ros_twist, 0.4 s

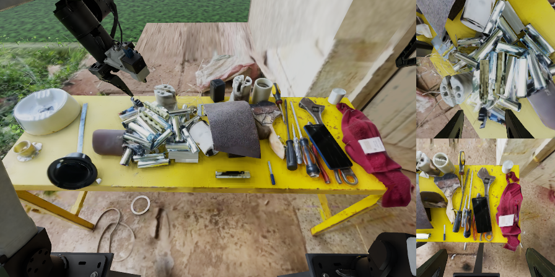R 272 -357 299, 47 0 -88, 1 -100 0, 92. L 390 190 161, -1 -39 -92, -80 56 -23, 49. Camera -15 1 463, 61 1 -79, 0 -100 0

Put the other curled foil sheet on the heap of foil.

finished: true
